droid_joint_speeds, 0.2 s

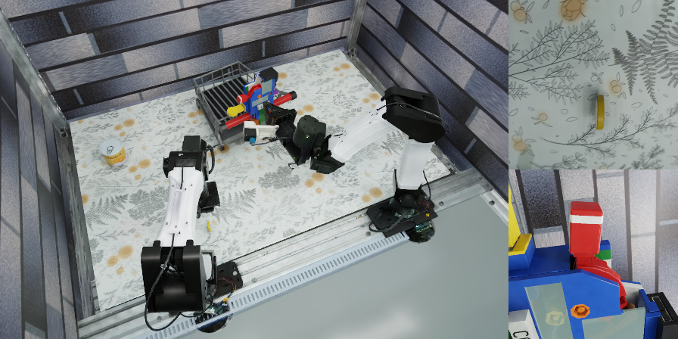R joints 58 99 43 65 52 -92, 336 -14 233, 99 11 9, -8 -11 99, 0. L joints -21 58 49 -73 0 -11, 154 249 116, 13 -3 -99, -16 -99 1, 23. Camera -344 303 955, 55 -22 -81, -38 -92 0

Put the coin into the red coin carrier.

[0.01, -0.01, -0.01, 0.01, 0.02, -0.02, 1.00, -0.03, 0.01, -0.15, 0.13, 0.01, -0.01, 0.75]
